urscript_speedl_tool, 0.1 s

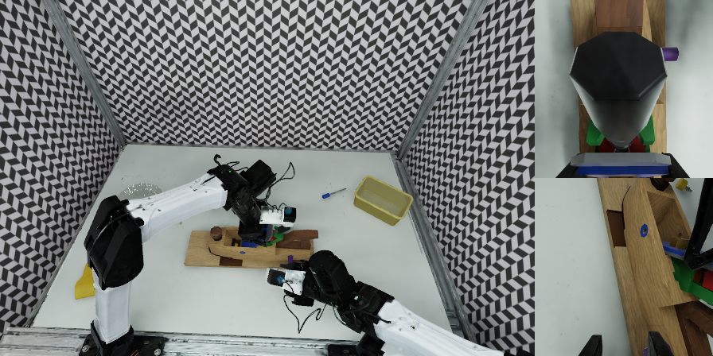R 49 721 282, -64 60 48, 24 -44 87, 33. L -5 701 392, 33 94 -2, -7 0 -100, 52. Camera 817, 1 76 65, 100 -1 0

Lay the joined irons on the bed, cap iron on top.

speedl(in_tool([0.000, 0.000, 0.000, 0.00, 0.00, 0.00]), a=5) # right
rq_move(164) # right
speedl(in_tool([0.000, 0.000, 0.000, 0.00, 0.00, 0.00]), a=5) # left
rq_move(210) # left
